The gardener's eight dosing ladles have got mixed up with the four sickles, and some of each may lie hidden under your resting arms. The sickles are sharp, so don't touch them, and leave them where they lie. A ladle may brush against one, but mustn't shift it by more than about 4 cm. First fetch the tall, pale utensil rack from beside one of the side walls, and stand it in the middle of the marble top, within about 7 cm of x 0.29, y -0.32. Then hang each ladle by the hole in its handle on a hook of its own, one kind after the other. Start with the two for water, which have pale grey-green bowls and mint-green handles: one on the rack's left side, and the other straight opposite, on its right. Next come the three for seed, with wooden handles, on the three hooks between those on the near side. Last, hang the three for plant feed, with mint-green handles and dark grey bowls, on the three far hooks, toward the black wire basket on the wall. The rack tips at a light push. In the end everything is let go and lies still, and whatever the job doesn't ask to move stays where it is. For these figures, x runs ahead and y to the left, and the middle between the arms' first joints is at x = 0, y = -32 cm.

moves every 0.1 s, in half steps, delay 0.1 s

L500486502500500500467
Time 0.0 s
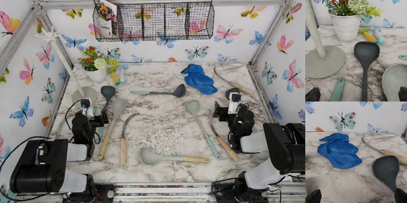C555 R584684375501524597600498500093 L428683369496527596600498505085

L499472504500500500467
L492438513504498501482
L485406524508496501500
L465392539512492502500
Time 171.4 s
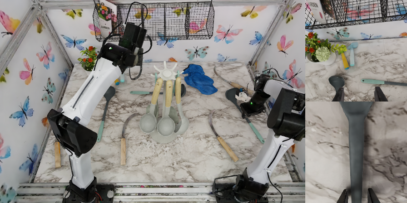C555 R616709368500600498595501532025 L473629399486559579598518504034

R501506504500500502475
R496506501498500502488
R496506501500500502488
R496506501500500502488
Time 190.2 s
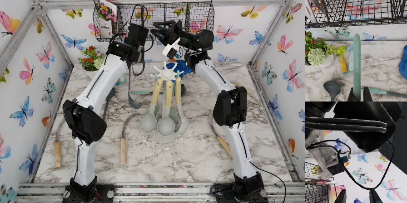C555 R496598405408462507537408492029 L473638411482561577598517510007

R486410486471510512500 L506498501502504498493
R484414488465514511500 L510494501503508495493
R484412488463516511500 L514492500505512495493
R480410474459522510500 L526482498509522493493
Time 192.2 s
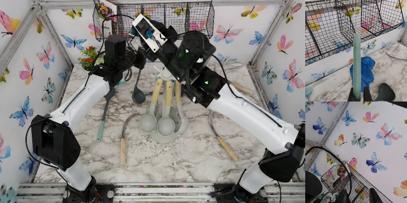C555 R492574366443477579576448539029 L493624401556525579582502442007

R545540445468520516500 L535462477526540486493
R541550442466520515500 L533468475527540488493
R542546436468518516500 L531468474527538488493
R548546437470520518500 L528468472527538488493
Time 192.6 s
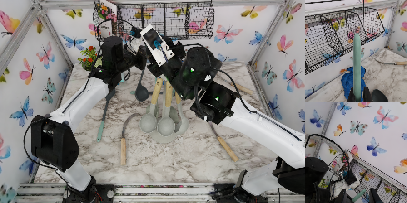C555 R498581354452488587583461540029 L497621398569513571571503430007

R550554437470520518500 L528470468527540488493
R537538457478516513500 L521472475521532491493
R535542459478518515500 L521476475521530493493
R537550457478518515500 L521480473521532493493
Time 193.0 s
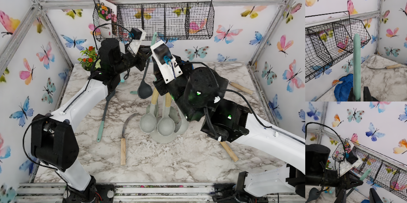C555 R503587346460496592588471537029 L500617395578504562562507422007

R539562442474518518500 L520488469523534493493
R535546457480516515500 L515492476517528494493
R537546463482518517500 L517494477517530494493
R539558462480520519500 L517494476517530494493
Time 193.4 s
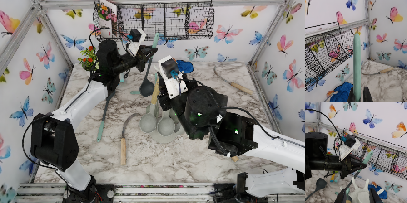C555 R507595338467503594592480533029 L502614391585496553553513416007

R538574452478518517500 L519500475519534493493
R531556463484516516500 L516512484511528494493
R538558471484518516500 L518514481513532494493
R540566470484518518500 L522516481513536494493
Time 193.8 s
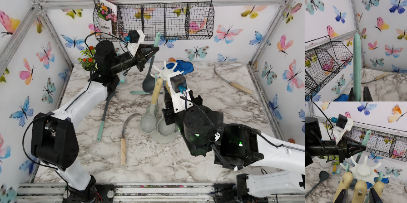C555 R512604332473510596595489528029 L504610387590487541543520412007

R534564471486516514500 L520518483511534494493
R533562475490514514500 L521518477514538496493
R534558481492514513500 L524512468520542495493
R526544486493512509500 L523516459520540495493
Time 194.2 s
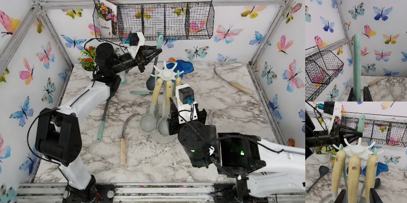C555 R515612328477514596597495524029 L506610383595482527531525408007

R517522492497508506500 L520522457518536498493
R510508497499506504500 L516522455514530498493
R506504497 L516530466510524501493
R504502497 L513542478502518502493
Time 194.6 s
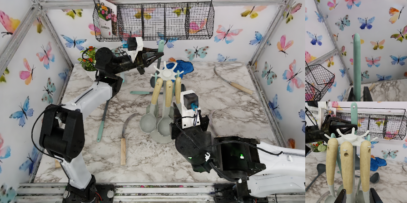C555 R517615327480515597598498521029 L507608376596476513521535409007

L514546484497514505493
L515552490493510505493
L515550492493508505493
L513544490493508505493
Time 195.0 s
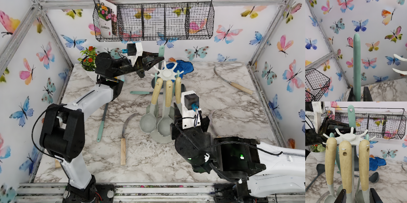C555 R518615327480515597598499520029 L508611374597476509518536409007

L511538488495508505493
L509532489495506505493
L509526491496506503493
L507518493496506503493
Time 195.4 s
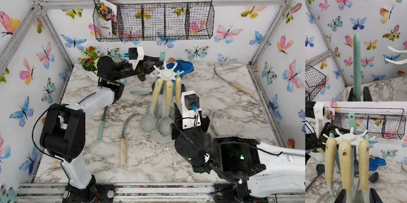C555 R518615327481515597598499520029 L509614372597477509517535408007

L505512495
L506514497498504502493
L506514497496504503493
L506514497496504503493
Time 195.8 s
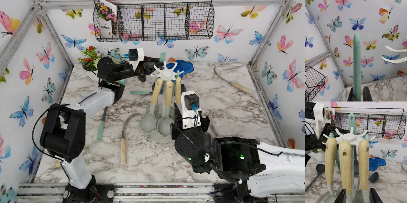C555 R518615327481515597598499520029 L509614372597477508516536408007

L504514499496504503493
L504512501
L503510504
L503510506
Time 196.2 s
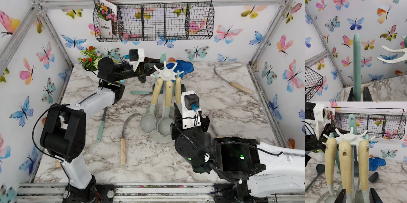C555 R518615327481515597598499520029 L509614371597477506514536408007

L503510506
L501510506
L501508506
L501506504
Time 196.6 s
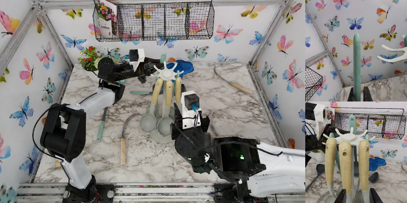C555 R518615327481515597598499520029 L509615371597477506514535407007

L500504502
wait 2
L498508500500500502493
L498514500499502504493
L498516498
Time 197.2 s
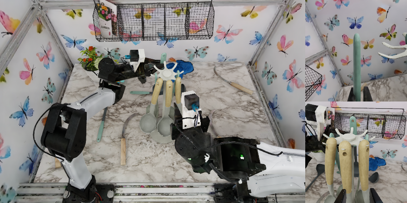C555 R518615327481515597598499520029 L509616371597478506513534407007

L499512494503504504493
L501512492503504504493
L503508490505504503493
L502506488506504503493
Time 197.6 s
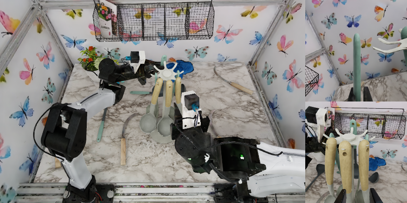C555 R518615327481515597598499520029 L510618370598480504511534407007

L501504490506504503493
L501500492506502501493
L499498494506502501493
L499498496
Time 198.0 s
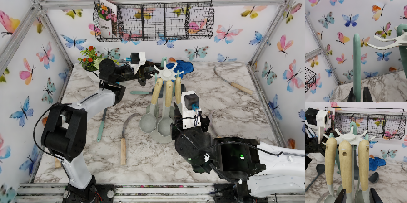C555 R518615327481515597598499520029 L510618370598481502509534406007

L499498496
L500496498
L500496498
L500496498
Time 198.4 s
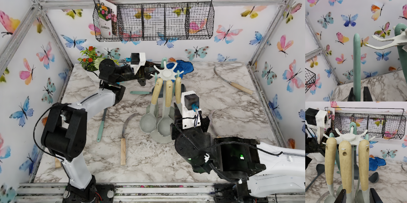C555 R518615327481515597598499520029 L510619369598481502509536407007

L500496498
hold
hold
hold
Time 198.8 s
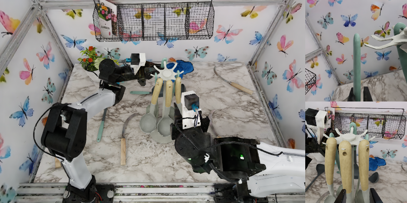C555 R518615327481515597598499520029 L510619369598481502509536407007

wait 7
L500494498
L500496498
L500496498
L500496498
L500496498
L498496498508498499493
L498496498514496500493
L498496498520496499493
L498496498522496501493
L498496498524494501493
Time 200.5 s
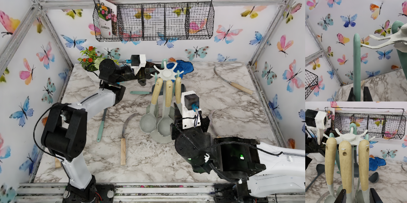C555 R518615327481515597598499520029 L510619369598481502510542410007

L498496498526494500493
L498496498518496500493
L498496498512498500493
L499500494504500499493
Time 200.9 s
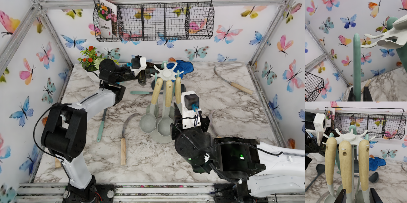C555 R518615327481515597598499520029 L510618369598481502511550414007

L501504490498500500493
L500508486492502501493
L500512482486502500493
L500508484486502500493
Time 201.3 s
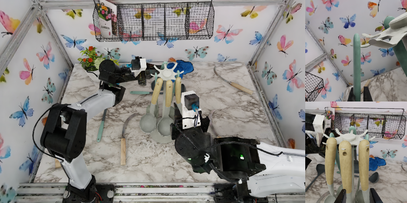C555 R518615327481515597598499520029 L510620368598481502511548413007

L500508484482504500493
L502510484478504501493
L502510486476504501493
L500508486478504501493
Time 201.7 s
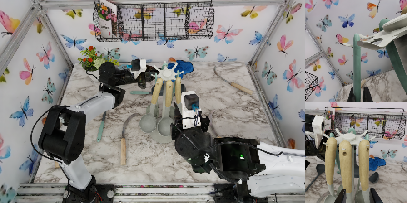C555 R518615327481515597598499520029 L510620366598482501509542410007

L501506492482504500493
L499504496488502500493
L500504498490502501493
L500504498492500501493
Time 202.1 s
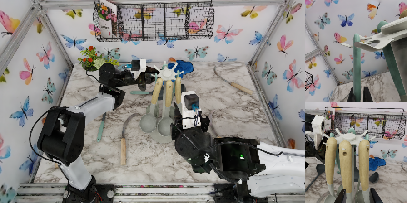C555 R518615327481515597598499520029 L510621365598482501508538408007

L500504498494500501493
hold
hold
hold
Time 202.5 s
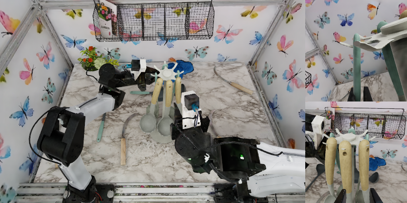C555 R518615327481515597598499520029 L510621364598482501508536407007

hold
hold
hold
hold
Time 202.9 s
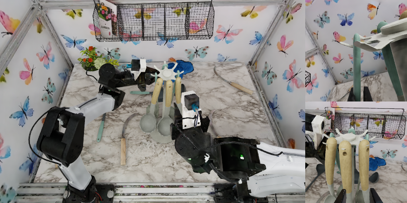C555 R518615327481515597598499520031 L510621364598482501508536407008

R482510500501500504508 L500502502500500500516
R462518501503500506508 L500500502500500500516
R436528501505502509500 L500502498500500500514
R419534501508506513500 L501504494
R436522501508506513500 L501504494
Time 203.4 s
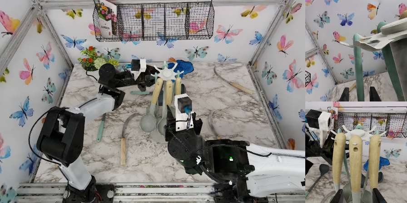C555 R508621327479513597598501521037 L510622364598482501507535407023

R469480506513512522500 L480504499
R499438510516516530500 L458502504500498498500
R532414514516518530500 L442508504498496500500
R553414517515518524500 L428508506494494503500
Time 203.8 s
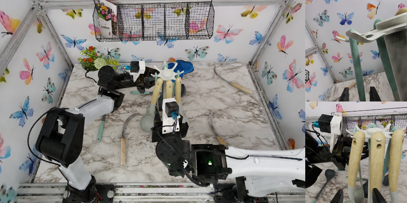C555 R505616327482504598598510517037 L505623364598483504510532406023

R571416521512516516500 L424508502495492505500
R563434516508514513500 L445504497496496503500
R567442521507512509500 L455510498491494505500
R570454523507510505500 L462516503485492508500
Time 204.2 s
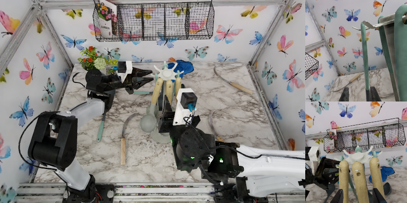C555 R514606330488499599598517512037 L496624365598484510514529405023

R581454529506510503500 L455524508479486511500
R561462522506506501500 L463520509483488510500
R556480529 L469530512481488511514
R551502537503500492500 L472542516478484513514
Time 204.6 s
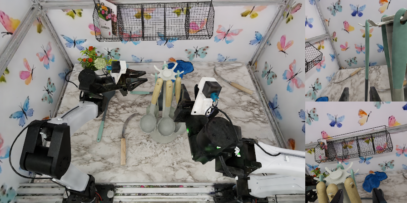C555 R526600334494496600598521507037 L491625365598489517519522404032

R561514550503500490500 L468550518474480514508
R541510535503496492500 L472538518481484511500
R523526535498492488500 L474536518481482511500
R512546543492490483500 L472542520480482513500
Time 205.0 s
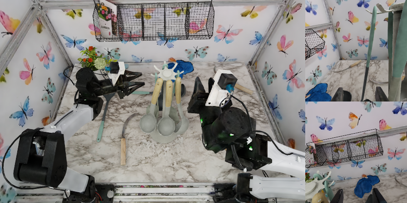C555 R535602340497495600598519504037 L488629365597495524525514404036

R511564553487490480500 L466548521476478513500
R508552541490492485500 L472538518483482510500
R499554540486490486500 L472542518482482513500
R494556545484492486500 L472544520480482513500
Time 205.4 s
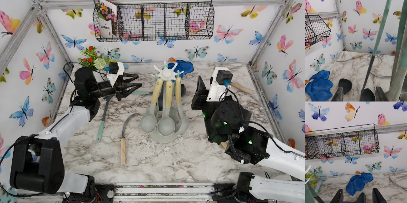C555 R539611348496501600600509504037 L485635367594504534533505406036

R498566559479494483500 L466546521478478515500
R494558547482496484500 L472534518485484512500
R493558549477494483500 L472532518485484512500
R496554557476494483500 L468532520484482512500
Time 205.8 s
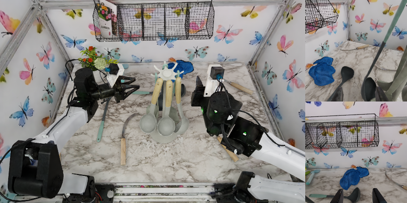C555 R539619355497510599600501503037 L482640369591513540541498409036

R499556571473496481500 L464532521482480515500
R501532552480498489500 L472518518489484512500
R503516552483496490500 L472514518489484512500
R510504561481496491500 L470514520489484512500
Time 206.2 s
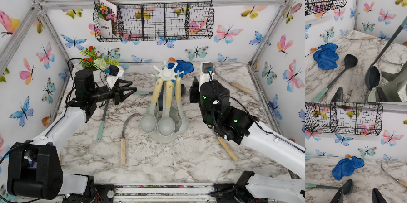C555 R541628366499524597600491503037 L478647370585524547550490414036

R517502580478498487500 L464516521486480514500
R514506561482498488500 L470506518491486511500
R500506559480494485500 L470508516489486512500
R494498563478492485500 L468510516490484514500
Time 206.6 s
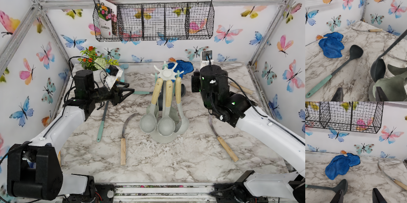C555 R543629377502534594599485503037 L474651372579534551558486420036

R493486584476494483500 L464514517486482514500
R500494561480496489500 L472508514491486511500
R489508556480496487500 L470508514489486512500
R477516556478494485500 L468512514488484514500
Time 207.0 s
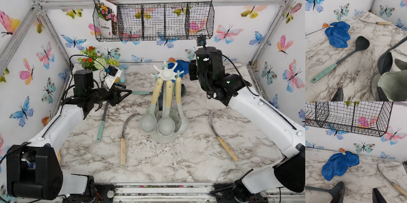C555 R543628388504542591598480505037 L470655373572543554565483426036

R468510575478494485500 L462512515484482514500
R466524577478496485500 L455520514480480517500
R474536574478496485500 L451530513476478519500
R483534555482498488500 L459528512478482517500
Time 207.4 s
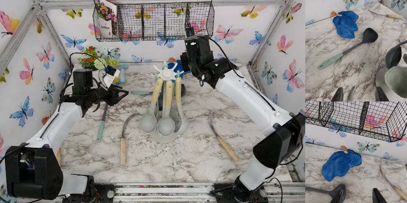C555 R535631401505550587596475509037 L465657373563554556574481435036

R493536549486498490500 L455538512474480520500
R498534545491498493500 L449546513470476520500
R503518536495498497500 L441554512465472523500
R503510524 L437556511463470525500
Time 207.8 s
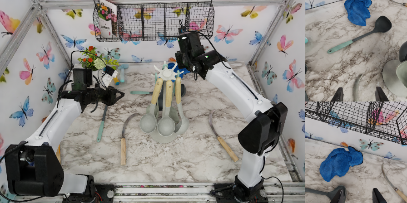C555 R534636406506554584595472511037 L459662373552566555581482445036

R504500512 L437556511461470525500
R501492510 L437556509461468525500
R501492510 L434556507459468524500
R501492510 L434554503459466524500
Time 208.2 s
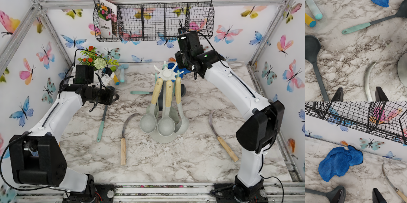C555 R534636407506554584595471512037 L451670374535581547590485460036

R503496508 L432552501459466524500
R503504506 L433550499459466524500
R500508502 L433552497459466524500
R500506502 L433554495459466524500
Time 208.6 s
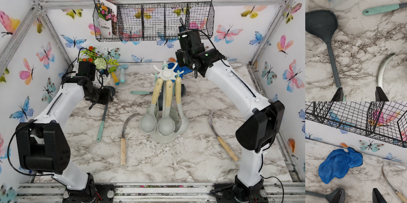C555 R535636408506554584595472512037 L442677375515593534597492478036

L441558494463470521500
L451556495468474516500
L461550495474480514500
L470538500481484509500
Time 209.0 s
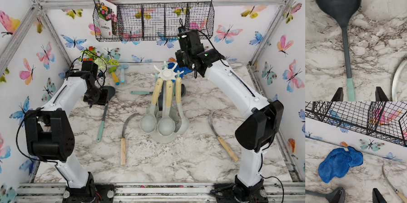C555 R535636408506554584595472512037 L436684374505597522599498488036

L476532503487488506500
L483530506492490503500
L487530506494492501500
L489532508494492501500
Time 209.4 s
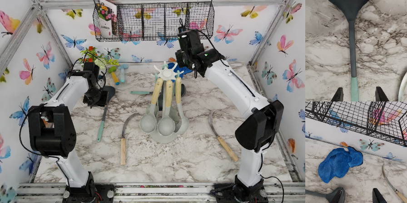C555 R535636408506554584595472512037 L434686374501598519600501491036

L489538508494494501500
L489542506492494499500
L490540503492494499500
L490534503492494499500
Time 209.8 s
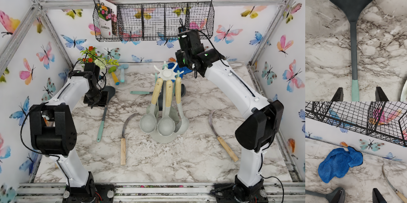C555 R535636408506554584595472512037 L434688374500598518600501492036

L490528501494496499500
L492526501494496499500
L492524501494496499500
L492524499494496499500
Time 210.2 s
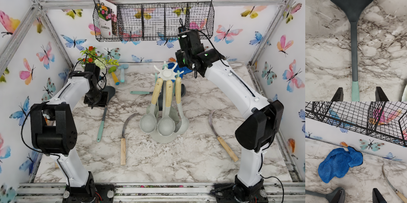C555 R535636408506554584595472512037 L434689374500598518600501493036

L492522499494496499500
L496512501
L500504500
hold
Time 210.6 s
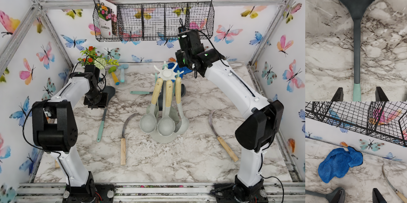C555 R535636408506554584595472512037 L433692374500599515600501494036

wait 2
L502512502498500498500
L503524504494500499500
L501544504488500500500
L501556506484498500500
L501538508490498499500
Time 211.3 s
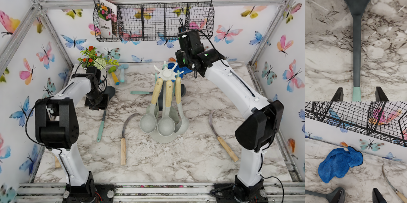C555 R535636408506554584595472512037 L433700373500600507600501495036

L502528512494500501500
L502518512496500501500
L502520512496500501500
L501522510
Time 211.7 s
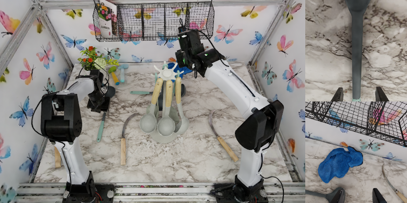C555 R535636408506554584595472512037 L433705374500600503600501495037

L501518506496500501500
L501514508496500501500
L501514508
L501512508498500498500
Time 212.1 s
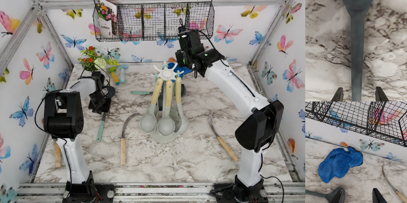C555 R535636408506554584595472512037 L433708374500600501600500495037

L503508506498500498500
L503508506498500500500
L501504506498500500487
L501504504498500500487
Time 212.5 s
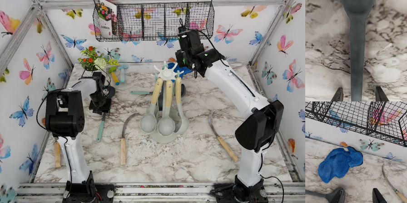C555 R535636408506554584595472512037 L433709375500600500600500496031

L501504504498502500493
L500504502
hold
L500504500
